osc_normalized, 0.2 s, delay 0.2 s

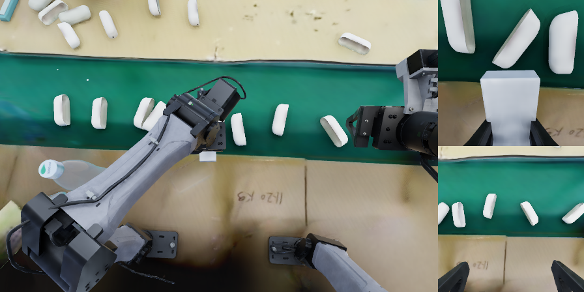R 272 -272 303, 48 1 -88, 1 -100 0, 92. L 277 56 109, 13 -2 -99, 8 -100 4, 38. Camera 103 16 702, 27 1 -96, 5 -100 0

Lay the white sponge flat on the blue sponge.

[0.000, 0.000, 0.000, 0.000, 0.000, 0.000, -1.00, -0.087, 0.204, 0.261, 0.019, -0.162, 0.112, 0.19]
